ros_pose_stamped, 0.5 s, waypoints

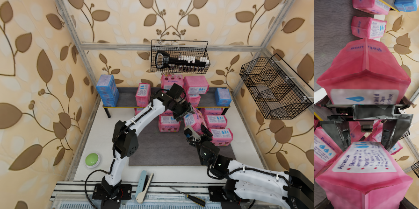R 275 -140 214, 99 6 -10, 11 -66 74, 70. L 343 -112 228, 0 -75 -66, 12 -65 75, 66. Camera -123 69 882, 64 1 -77, 1 -100 0
right_pose: {position: {x: 0.2746, y: -0.1398, z: 0.2145}, orientation: {x: 0.668, y: 0.321, z: 0.621, w: 0.255}}
right_gripper: {position: 0.0704}
left_pose: {position: {x: 0.3435, y: -0.1124, z: 0.2276}, orientation: {x: 0.909, y: 0.054, z: -0.023, w: 0.412}}
left_gripper: {position: 0.0659}

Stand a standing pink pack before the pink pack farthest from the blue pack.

right_pose: {position: {x: 0.2654, y: -0.1401, z: 0.2149}, orientation: {x: 0.668, y: 0.324, z: 0.621, w: 0.253}}
right_gripper: {position: 0.0928}
left_pose: {position: {x: 0.3466, y: -0.1113, z: 0.2273}, orientation: {x: 0.909, y: 0.054, z: -0.024, w: 0.413}}
left_gripper: {position: 0.0254}
